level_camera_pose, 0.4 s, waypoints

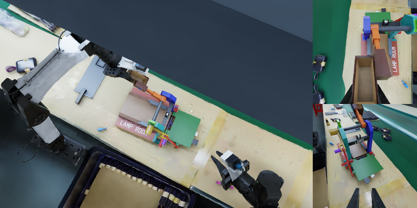R 194 849 65, -58 41 71, 77 0 63, 20. L -81 812 333, 48 85 -19, -40 2 -92, 32. Camera 1053, 0 96 27, 100 0 0
R548712266442541571577500563020 L480703333548585481460502408032

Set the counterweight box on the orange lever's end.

R548712266442541570577500563021 L483705332548586481461502408000
